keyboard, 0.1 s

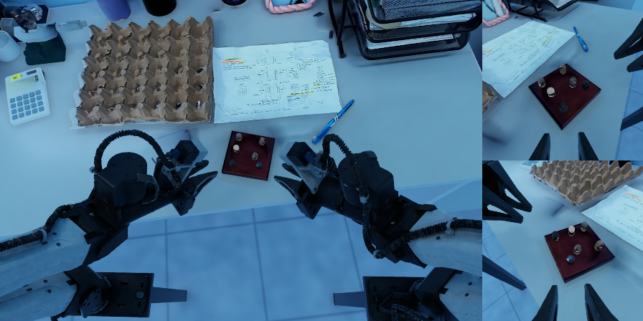R 48 611 223, -73 45 51, 58 1 82, 26. L -102 610 234, 71 45 53, 60 -1 -80, 26. Camera 687, -5 92 38, 100 6 0

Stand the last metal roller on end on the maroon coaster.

R> r15 w2 i1 j1 L> a1 r15 w3 i1 x1
